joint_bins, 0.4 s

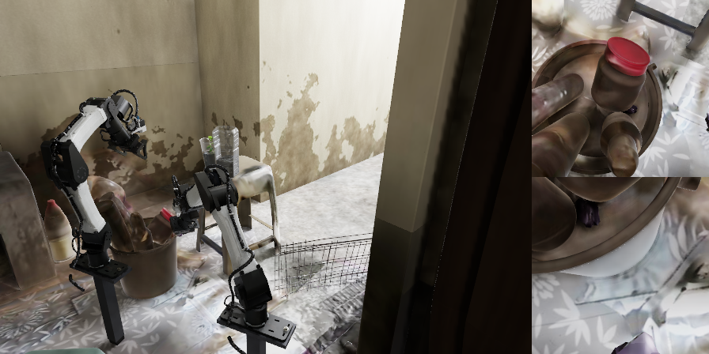R joints 57 133 92 -13 -6 4, 290 186 349, 22 55 -80, 84 -53 -13, 28. L joints 13 76 99 -83 6 11, 275 350 661, 51 2 -86, 2 -100 -1, 94. Camera -665 -637 1107, 84 39 -39, 42 -91 0

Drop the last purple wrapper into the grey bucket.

135 164 166 141 128 138 62 128 128 128 128 128 128 255
